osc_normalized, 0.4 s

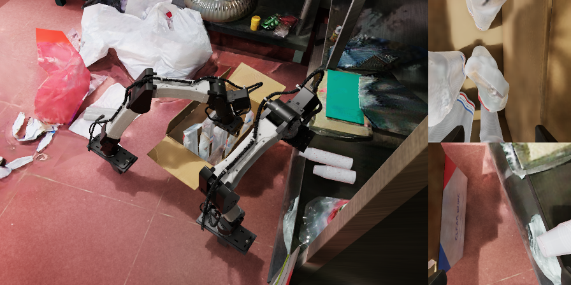R 272 -322 461, 48 0 -88, -2 -100 -1, 94. L 309 -96 245, 15 -18 -97, -12 -98 16, 58. Camera -335 -450 1314, 44 30 -84, 57 -82 1

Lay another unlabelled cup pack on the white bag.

[0.000, 0.000, 0.000, 0.000, 0.000, 0.000, -1.00, 0.005, 0.000, -0.236, 0.003, 0.000, 0.012, -0.21]
